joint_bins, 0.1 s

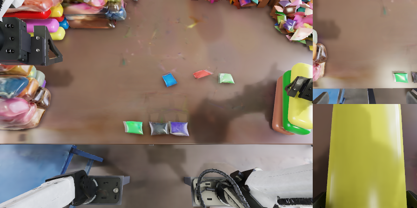R joints -50 104 68 -22 -15 -23, 318 -524 92, 52 -22 -82, -39 -92 0, 94. L joints 12 78 98 -85 6 11, 274 260 315, 44 0 -90, 0 -100 0, 93. Camera 55 -1 549, 42 1 -91, 1 -100 0

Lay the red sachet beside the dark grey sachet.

128 125 135 117 128 128 254 128 128 128 128 128 128 254
